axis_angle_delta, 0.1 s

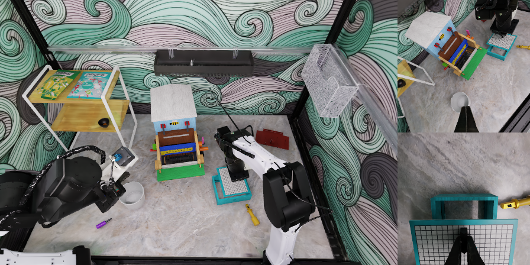R 317 -218 99, 5 -24 -97, -98 -19 0, 8. L 158 122 382, 68 -39 -62, -68 -67 -31, 0. Camera -124 -68 885, 65 1 -76, 1 -100 0

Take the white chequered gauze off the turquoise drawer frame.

right position: 1.6 -1.3 -0.2; rotation: -0.02 -0.72 -0.70 1.3; gripper: 0.0
left position: 0.0 0.0 0.0; rotation: -0.09 0.54 -0.83 0.1
